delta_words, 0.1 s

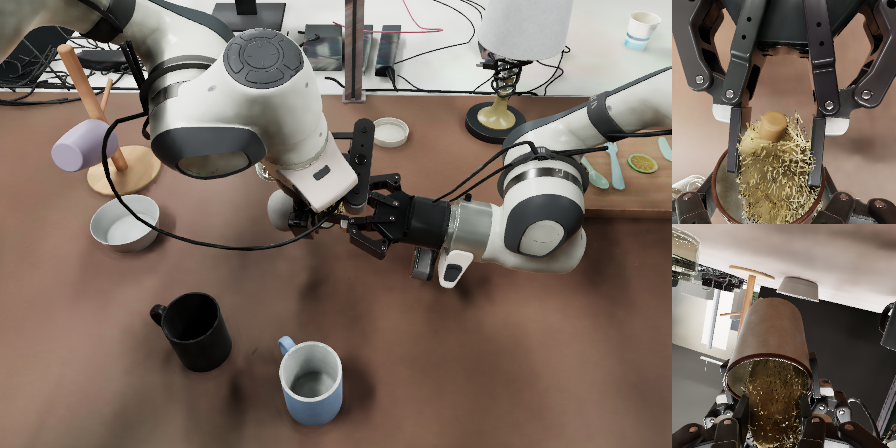R -9 528 492, -97 -6 21, -22 24 -95, 42. L -39 555 513, 10 94 34, -13 35 -93, 77. Camera 676, -1 76 65, 100 1 0

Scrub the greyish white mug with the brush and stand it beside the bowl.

R right 1 down 7 near 3 tipaway 24 ccw 14 tipright 9 close 40 L right 1 away 1 tipaway 0 close 40
